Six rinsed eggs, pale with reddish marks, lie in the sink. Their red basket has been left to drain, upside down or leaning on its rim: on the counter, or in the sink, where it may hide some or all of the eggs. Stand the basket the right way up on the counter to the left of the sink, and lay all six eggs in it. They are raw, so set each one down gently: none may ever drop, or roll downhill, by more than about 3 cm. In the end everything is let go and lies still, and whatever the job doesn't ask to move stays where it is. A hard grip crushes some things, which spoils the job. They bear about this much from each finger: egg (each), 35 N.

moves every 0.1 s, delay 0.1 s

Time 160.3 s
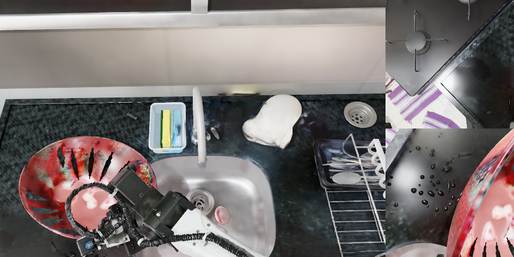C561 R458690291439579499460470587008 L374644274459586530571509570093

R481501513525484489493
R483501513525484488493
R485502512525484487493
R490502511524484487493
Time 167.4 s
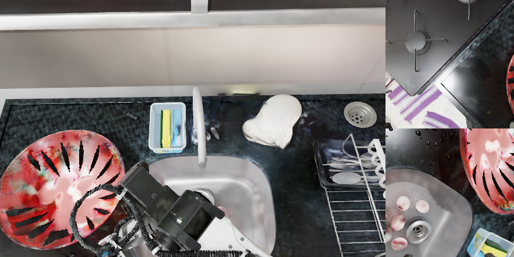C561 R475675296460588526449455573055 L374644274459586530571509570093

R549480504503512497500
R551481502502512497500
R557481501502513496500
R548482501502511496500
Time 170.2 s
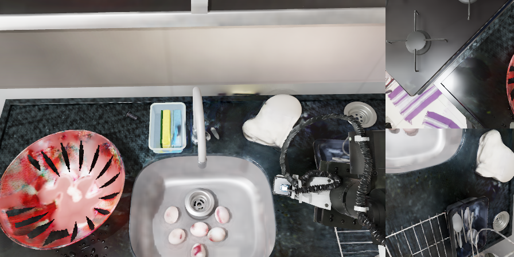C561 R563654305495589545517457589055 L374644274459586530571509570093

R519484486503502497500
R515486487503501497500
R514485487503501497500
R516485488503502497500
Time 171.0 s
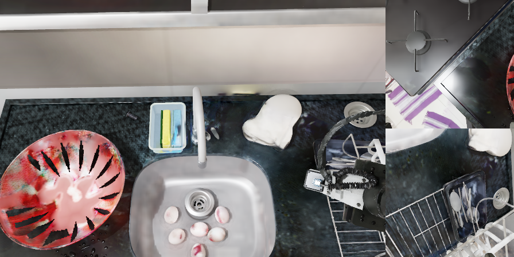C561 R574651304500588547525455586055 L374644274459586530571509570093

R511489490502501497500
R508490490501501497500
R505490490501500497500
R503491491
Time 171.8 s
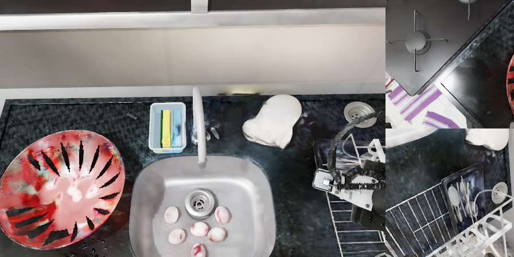C561 R577650304501588547526454585055 L374644274459586530571509570093

R501495493
R501495495
R502495496
R502497498
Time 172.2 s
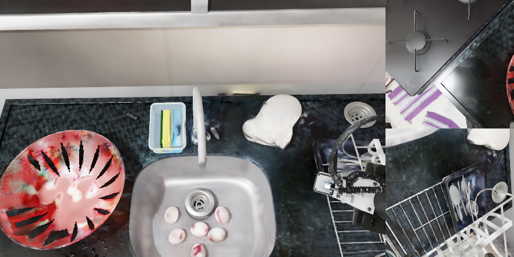C561 R577649302501588547525454585055 L374644274459586530571509570093

R502500500
hold
hold
hold
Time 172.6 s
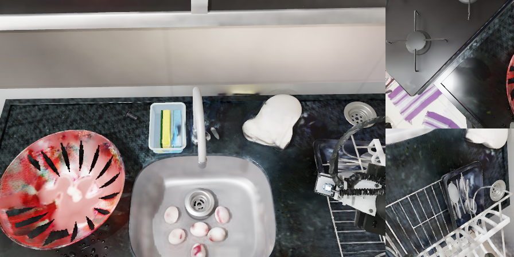C561 R577648301502588548525453585055 L374644274459586530571509570093

hold
hold
L514505503498502499500
L527511506497504498500
L526509505497503498500
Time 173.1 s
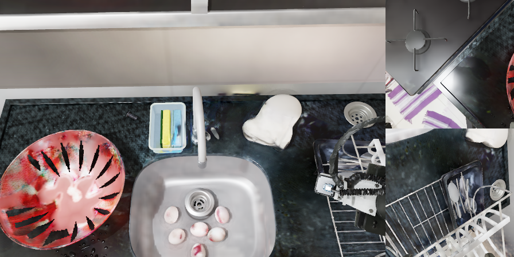C561 R577648301503588548525453585055 L376646274461588529571509569093

L531504505499504500500
L533502504499503501500
L541509505497504500500
L530504504
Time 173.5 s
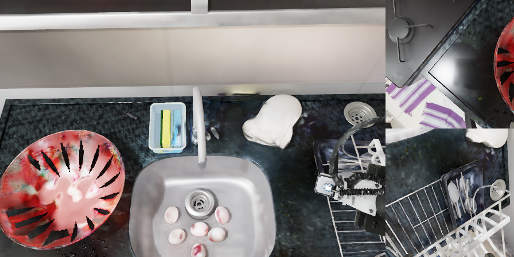C561 R577648301503588548525453585055 L386651277467590527576509564093

L529506503498501500500
L530509502498501500500
L539513504497503499500
L529507502
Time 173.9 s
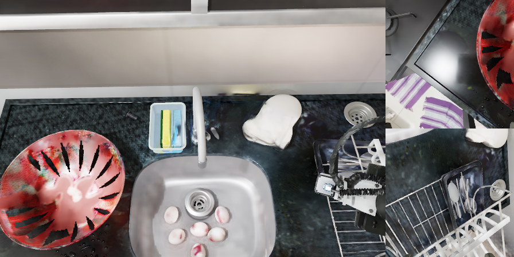C561 R577648301503588548525453585055 L397656279471592525580509559093

L528506501499501501500
L530510501498501500500
L538515503497503499500
L528510501
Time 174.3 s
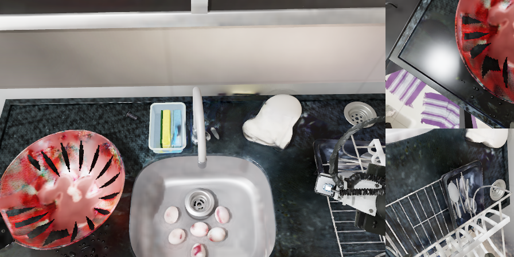C561 R577648301503588548525453585055 L408660281474594524584510554093

L527510500499500500493
L529511500499500500493
L537515501498503500500
L526510500
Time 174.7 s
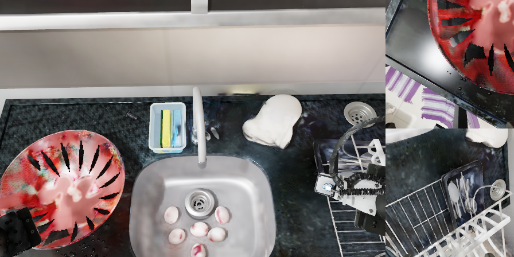C561 R577648301503588548525453585055 L419665283478595521587509548087

L525511499499500500500
L527512500499500500500
L536517501499502500500
L526512500500501500500
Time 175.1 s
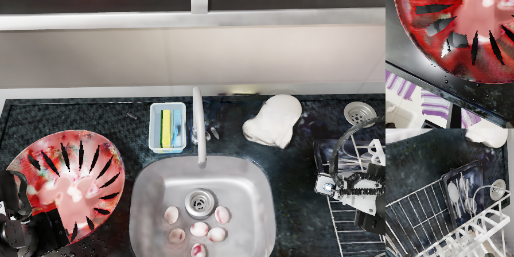C561 R577648302503588548525453585055 L429670284481596519590509543087

L524511499500500500491
L526512500500500500491
L534517500499502500500
L526513499
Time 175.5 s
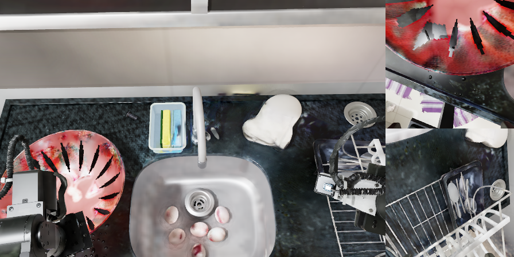C561 R577648302503588548525453585055 L440675285484597517593509537079

L524513500500499500500
L525515502499500500500
L533521502498502499500
L524517502
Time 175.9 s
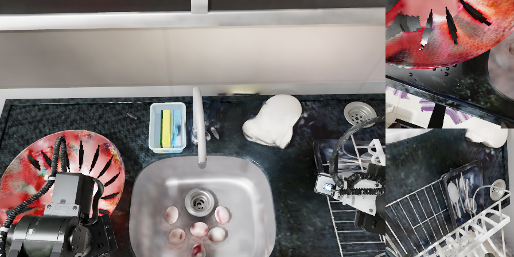C561 R577648302503588548525453585055 L450680285486598517595508532079

L524519503497500500492
L527521504498501499492
L533526504497503499500
L524521502497501499500
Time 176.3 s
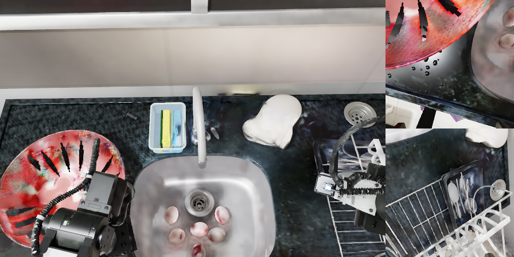C561 R577648302503588548525453585056 L459686287488598515596508527071

L525520504498501499495
L528522504498502498495
L535527503496503498500
L526523501496502498500
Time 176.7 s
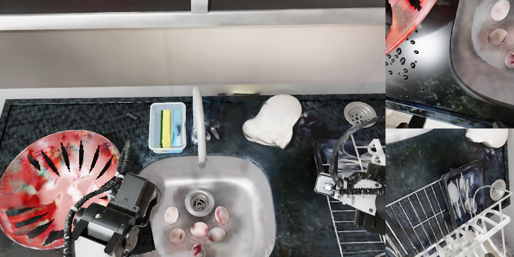C561 R577648302503588548525453585056 L467692288489598514597508523067

L526523502497501498500
L528524501497502498500
L534529501496503498500
L526524500496502498500
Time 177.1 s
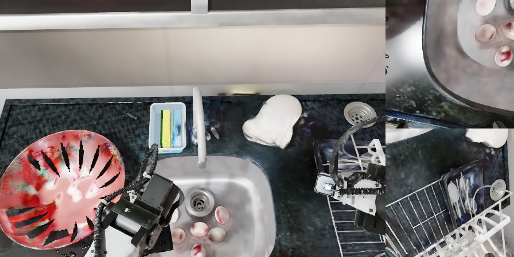C561 R577648302503588548525453585056 L477700290491599512598507517067

L525525500497502498500
L527526501497502497500
L532532500496504498500
L525527498496503498500
